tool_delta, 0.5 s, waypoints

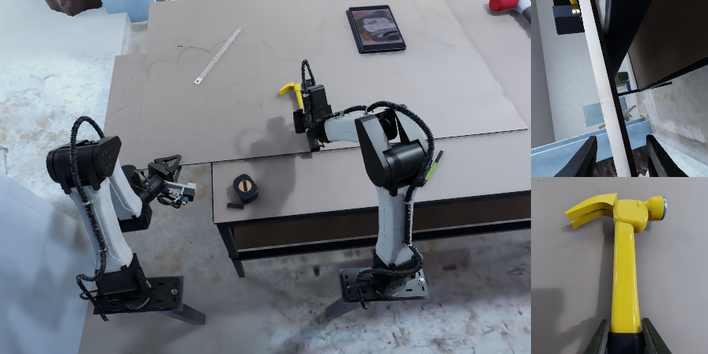R 119 806 646, -9 69 72, 99 -5 16, 28. L -276 835 494, 46 29 84, -21 95 -21, 43. Camera 844, -1 88 47, 100 1 0

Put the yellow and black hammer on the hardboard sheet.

R532490553507504499472 L504514501494503493508
